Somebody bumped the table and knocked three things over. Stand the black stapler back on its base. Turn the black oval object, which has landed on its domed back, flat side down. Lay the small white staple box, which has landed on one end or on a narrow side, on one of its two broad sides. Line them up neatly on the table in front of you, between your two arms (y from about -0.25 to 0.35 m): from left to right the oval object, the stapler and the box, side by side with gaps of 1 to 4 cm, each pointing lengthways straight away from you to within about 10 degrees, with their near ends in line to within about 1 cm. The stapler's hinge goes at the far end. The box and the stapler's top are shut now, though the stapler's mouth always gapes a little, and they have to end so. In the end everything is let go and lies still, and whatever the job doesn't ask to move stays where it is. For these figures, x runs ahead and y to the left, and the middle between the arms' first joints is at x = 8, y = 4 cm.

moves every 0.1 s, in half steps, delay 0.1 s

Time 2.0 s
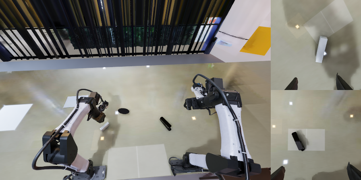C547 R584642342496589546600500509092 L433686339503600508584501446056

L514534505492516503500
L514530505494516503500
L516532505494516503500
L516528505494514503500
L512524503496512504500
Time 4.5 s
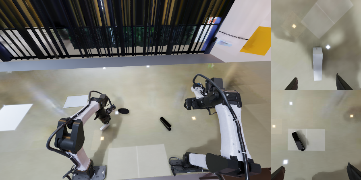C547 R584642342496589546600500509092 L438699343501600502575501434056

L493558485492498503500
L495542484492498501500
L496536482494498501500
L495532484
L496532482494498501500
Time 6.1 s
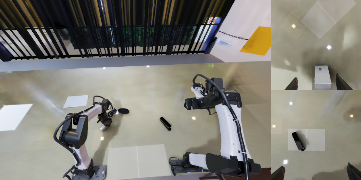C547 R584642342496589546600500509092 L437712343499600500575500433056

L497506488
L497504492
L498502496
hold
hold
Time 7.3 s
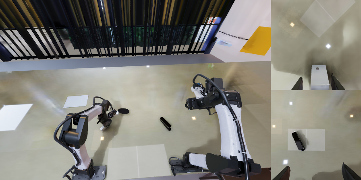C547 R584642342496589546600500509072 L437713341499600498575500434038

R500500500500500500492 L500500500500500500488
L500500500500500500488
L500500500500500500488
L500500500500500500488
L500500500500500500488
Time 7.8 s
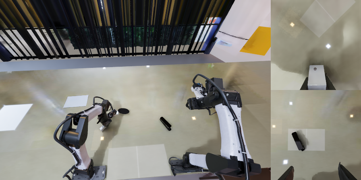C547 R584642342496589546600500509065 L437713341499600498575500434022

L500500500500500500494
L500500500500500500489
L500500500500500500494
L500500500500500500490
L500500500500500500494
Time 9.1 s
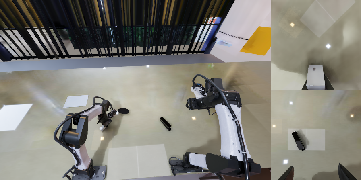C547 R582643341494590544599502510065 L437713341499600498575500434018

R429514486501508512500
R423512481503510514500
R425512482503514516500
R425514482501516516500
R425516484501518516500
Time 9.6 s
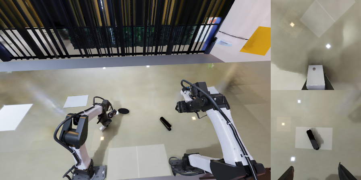C547 R564648338485589542599510512065 L437713341499600498575500434018

R427516484501518516500 L501480506504500500500
R427516484501520516500 L505462514506500501500
R429514484501520516500 L506444523510500499500
R429516486501520516500 L520430530511496491500
R429516486501518516500 L533418533511494483500
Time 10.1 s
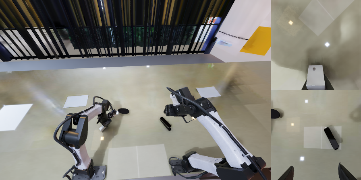C547 R546653335478588542598520508065 L437711340499600495575498434018

R431516486501518516500 L544414528510492479500
R431516488499518516500 L556426523507488470500
R429518490499518514500 L565438518505486466500
R426522492497518514500 L567448512501486464500
R426528492497518514500 L570452508499484464500
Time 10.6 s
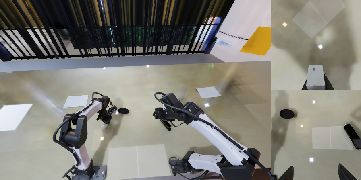C547 R529657331470586542595531505065 L443703341511599492579486441019

R426528492497516514500 L571454510497484464500
R427526490497516514500 L572456508495484463500
R427526490497516512500 L573456510495484461500
R427526490497516512500 L573458510495484461500
R426526492499516512500 L575458510493486461500
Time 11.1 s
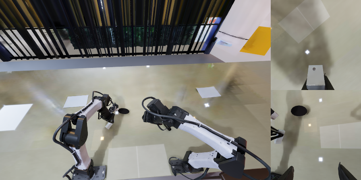C547 R511662328464584541592540500065 L453698341530595489581469450019

R426528494499516514500 L575456510493486461500
R426528492499514512500 L575456510493486461500
R426528492497514512500 L575454510493484461500
R454520496497512508500 L583448511490482457500
R480508502500510504500 L591444512490480451500
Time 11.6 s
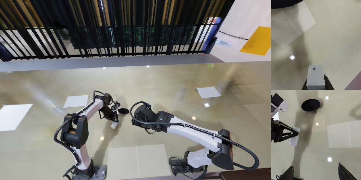C547 R495668325459581541588547495065 L463694340548587487578451462019

R495496508504508502500 L597438514490478447500
R497494508504506502500 L600436509486478447500
R497494506504504500500 L593438498482480448500
R497494506 L581442491482482452500
R498494504 L567446486481484458500
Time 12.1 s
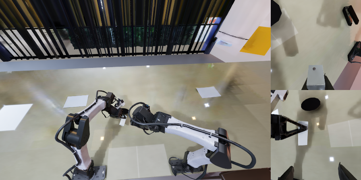C547 R495668326459581542587548493065 L479688344570571492567430474019

R498494504 L547450486487490469500
R496494504 L539446485490492473500
R496496502 L537444489496494476500
R496494502 L537444489498496476500
R496492502 L533446487498496478500
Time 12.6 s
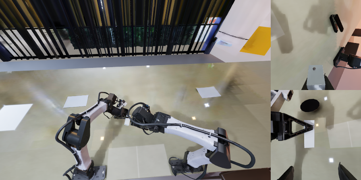C547 R495668326460581543588547492065 L485686344579561493560421485019

R496492502 L531450487498498478500
R498494502 L529452486498498480500
L529452488498498480500
L525452486500500482500
L519454486499502484500
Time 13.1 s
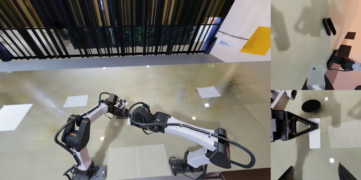C547 R495667326460581543587548492065 L489684344583556495555417490019

L513456487503502486500
L511458489505504488500
L511460489505504488500
L511460489507504489500
L509466491505504490500
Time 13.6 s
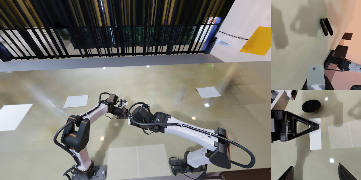C547 R495667326460581543587548492065 L490682343585553495552415490019

L506478495503504494500
L502494498
hold
hold
hold
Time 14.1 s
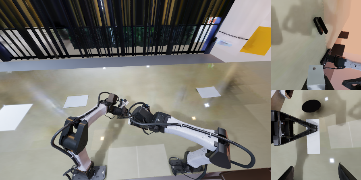C547 R495667326460581543587548492065 L491679342586550494549414489019

hold
L502500504
L502500504
L502500504
L502500504
L500500504
hold
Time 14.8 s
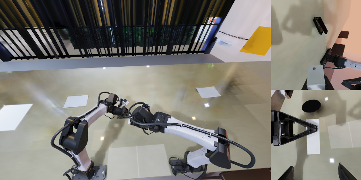C547 R495667326460581543587548492065 L491678342586550494549414488019

hold
L500504502
L500504502
L500504502
L500504502
L500506500
L500506500
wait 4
R490510505500498502500
R479520510500494502500
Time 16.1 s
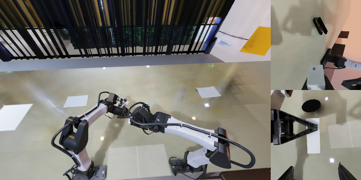C547 R494667327458580543587549493065 L491678343586550494549414488019

R472542518500494500500
R476558518498494496500
R487564517497494492500
R501558510495496490500
R503554506497496490500
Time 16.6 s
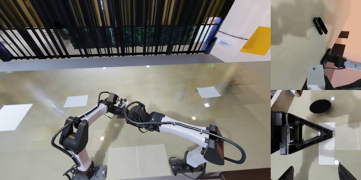C547 R487671331454578543585553495065 L491678343586550494550414488019

R503550506497496490500
R505552506497496490500
R507552507497498490500
R508546505497498490500
R508546503497498490500
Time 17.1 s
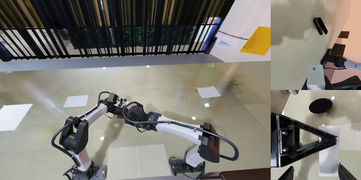C547 R484675332453577543585553496065 L491679343586551494550414488019

R508546505497498490500
R508548505497498490500 L500494496
R510544503497498490500 L503492494
R510542499497498490500 L504490494499502494500
R512540497497498490500 L505488492499502492500
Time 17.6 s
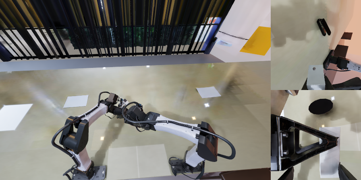C547 R484676334454577543585553496065 L490680344584553496553416488019

R512540497497498490500 L505488492499502492500
R512540497497498490500 L503488492499502494500
R512540497497498490500 L503488494
R512538497495498492500 L504486494
R512538497495500492500 L504488494
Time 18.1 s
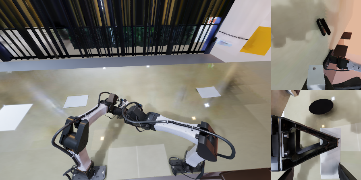C547 R483676334453577543585553497065 L490681343585553495552415488019

R512538497495500490494 L503486494
R512538497495500490494 L503486494
R512536497495498492488 L504488494
R510536497495498492488 L506488495
R508534495497498492488 L506488495
R506532495497498494488 L507488493
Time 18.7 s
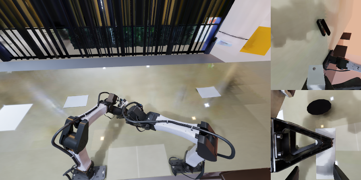C547 R485677334455578543585552496046 L489680344585552496552415489019

R505532492497498494488 L509488493
R505532492495498494488 L506490495
R503530490495496494488 L506490495
R503530490495496494488 L506490495
R501530490495496494488 L506490495
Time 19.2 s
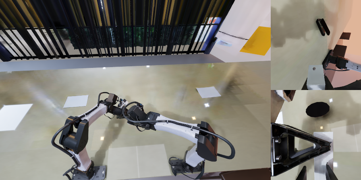C547 R485677335456578545586551495022 L490680343585552495551415489019

R503530490495496494488 L506490497
R501530488494496496491 L506490497
R501530488492496495493 L506490497
R501530486492494495495 L506490497
R503532486493496493500 L506490499
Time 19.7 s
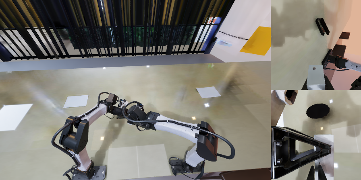C547 R485677336455577546585553495000 L490680343586551495550414489019

R505534484493496491500 L504490498
R505534486493496491500 L504492498
R505534486493496491500 L504492498
R505534486493496491500 L504492498
R505534486493496491500 L504492500
R505534486493496491500 L504492500
R505534486493496491500 L504492500
R505534486493496491500 L504492500
R505534486493496491500 L504492500
R505534486493496491500 L504492500
R505534486493496491500 L504492500
R510526483493496491540 L504492500
R514518477493496491540 L504492500
R531504469493498489540 L500490502
R539482463495498492525 L500490502
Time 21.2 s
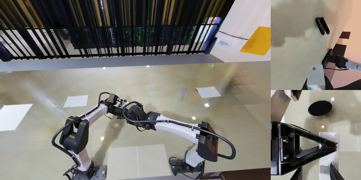C547 R485676334455578543586552496050 L491680342586551493550414489019

R531482470497500494514 L496492506
R516484479 L489508515503496506500
R507484487 L482532525501492514500
R509482491 L482542523501492516500
R509482491 L484542521501492514500
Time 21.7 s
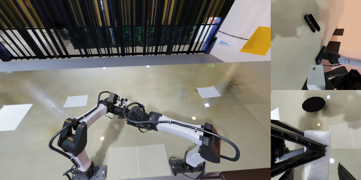C547 R488676331458581541587548495064 L493674340589545491544411487019

R509482491 L484540519501492514500
R507484493 L487534517501494512500
R506490497 L491524509499496508500
R506500499 L496512506
R504504500 L498504502
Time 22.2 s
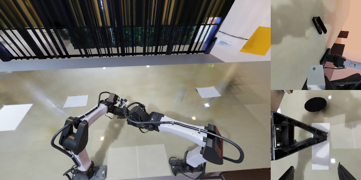C547 R489673330456580542587550496064 L491679342586550494550414489019

R504506500
R502506500
R502506500
R502504500
hold
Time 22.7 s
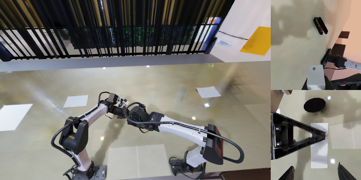C547 R489674330457580542587549495064 L491679342586551494550414488019

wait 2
R506520504498500498500
R513538509494502496500
R507542517494500497500
R494538522
R488540523494496501500
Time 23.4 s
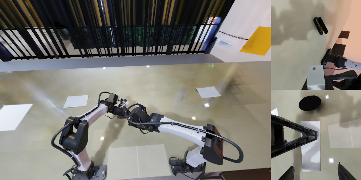C547 R490677331458580542587549494064 L491679342586551494550414488019

R486548519492494499500
R489544515492492497500
R487526509496492500500
R486510505498492502500
R482500502500492502500
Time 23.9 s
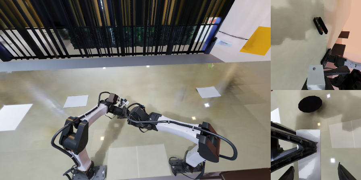C547 R489681333456580540587550494064 L491679342586551494550414488019

R480494500500492504500
R482494502500494504500
R484496505500494504500
R484494505500494504500
R484496505500494504500
R484496505
R485494507
R488496505
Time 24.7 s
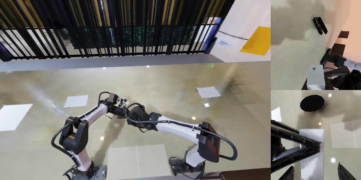C547 R488681333455580539586551496064 L491679342586550494549414488019

R488496505
R492498503
R496498504
hold
hold
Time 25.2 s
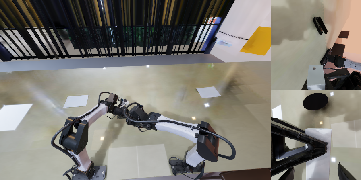C547 R486681333453580538586551498064 L491679342586550494549414488019

hold
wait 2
R502500502500502500494
R502500502500502500494
R502500502500502500488
R502500502500502500488
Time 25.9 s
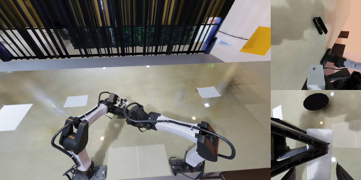C547 R486680333453580538586551498054 L491679342586550494549414488019

R502500500500502500488
R502500500500502500488
R502500500500502500488
R502500500500502500488
R500498498500500500488
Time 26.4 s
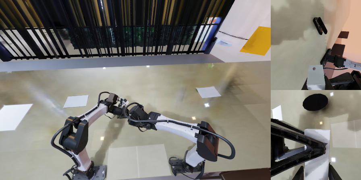C547 R487681333454580538586551497032 L491678343586550494549414489019

R498498498500500500488 L502502496
R498498498500500500494 L502502496
R498498498500500500494
R500498500500500500494
R500498500500500500504
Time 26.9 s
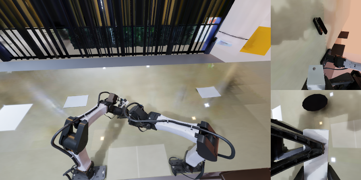C547 R487681333454580538586551497031 L491678343586550494549414489019

hold
hold
L500502500500500500526
L500502500500500500526
L500502500500500502515
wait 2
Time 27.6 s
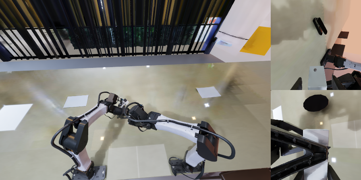C547 R486680334454580539586551497031 L491678343586550494549414488043

hold
L486494501
L472486502
R504508496500500496500 L451468508
R507516493499498492500 L434448520510500497500
R509518493499498490500 L437440529519500494500
R517536487500496480500 L464452527521502492500
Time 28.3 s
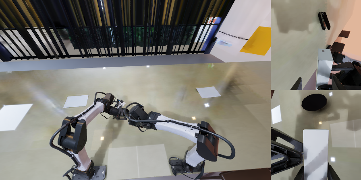C547 R488681333456581538587549496031 L481676341584553491553415496043

R524552480499492468500 L486466519519504492500
R526566472499488460500 L499472512515504493500
R526566472501486460500 L499474512511502493500
R524558476503486462500 L499474512509500493500
R528558476503486460500 L499474512506500495500
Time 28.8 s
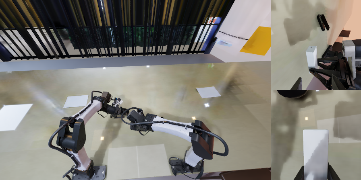C547 R494693327474591532596528499031 L479674342585552493551415490043

R530564476502486458500 L499478510504500494500
R526560478503488460500 L499486506
R517540487504490472500 L500494502
R508534495506492482500
R506530501505494490500
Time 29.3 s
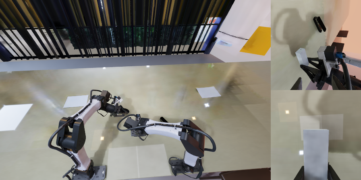C547 R499704322493595530600506505031 L479672343586550494549414488043

R506536499503494490500
R508540495501494490500
R513542491501494488500
R517542491501494488500
R517540491501494488500
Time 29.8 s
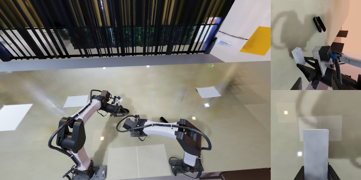C547 R498707323494595531600505506031 L479672343586550494549414488043

R517538491499496488500
R517538489499496488500
R515534489501496490500
R515528491501496492500
R517524493501496492500
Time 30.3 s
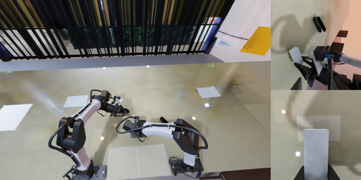C547 R498710322496595531600503506031 L479672343586550494549414488043

R515522493501496492500
R515520493501496492500
R515520493501496492500
R512516495499496494500
R508510497
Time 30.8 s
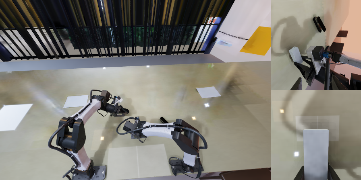C547 R500713322498595531600500507031 L479672343586550494549414488043

R502504498
hold
hold
hold
R500504500
R500510500
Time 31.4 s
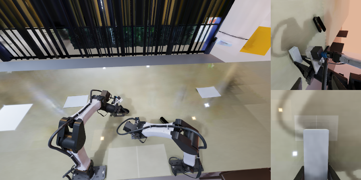C547 R500713322498595531600500508031 L479672343586550494549414488043

R502514500498502500500
R502514498
R502514498
R500514500
R502514498
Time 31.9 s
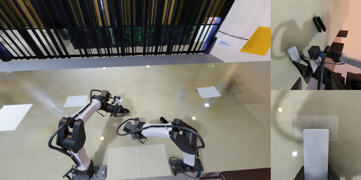C547 R500716322498595531600499508031 L479672343586550494549414488043

R502514498
R502510498
R500500500500500500500
hold
hold
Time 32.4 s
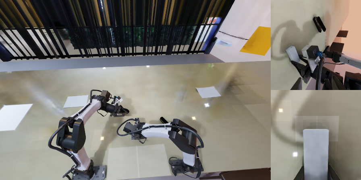C547 R500716322497595531600500508031 L479672343586550494549414488043

hold
R500500500500500500524 L486496499502498504500
R500500500500500500524 L474490496503496508500
R490476495502500504513 L450478494511492517500
R483452492503498506500 L433466490518490524500
R479444492503498508500 L436460493522494524500
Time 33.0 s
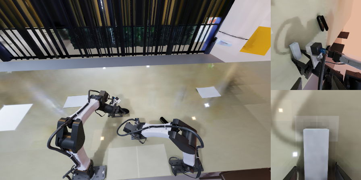C547 R500717320499595530600498510054 L473671341583555495555416494043

R470412503507492515500 L462470497523498516500
R467386511508486519500 L484488501517502511500
R469396513508488519500 L494500497509502507500
R469428533509476517500 L496498498508502505500
R476462550507464511500 L496496498508502503500
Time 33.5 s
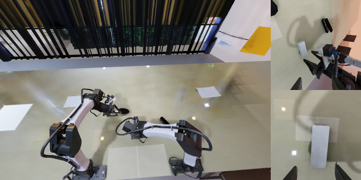C547 R498706321494594533598501517054 L468667341580560500560420490043

R479478560507454509500 L496496498508502503500
R484484565506448504500 L498496498506502503500
R483486561504444504500 L498496498
R477486558504440504500
R469486558503440506500
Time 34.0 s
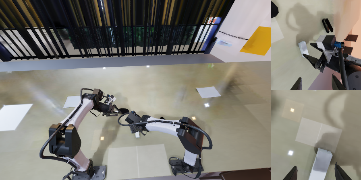C547 R495704334481592534590502544054 L468667341579561501560421487043

R461484559505438508500
R455476562505438512500
R454474564505438512500
R454474564507436513500
R454474564507436515500
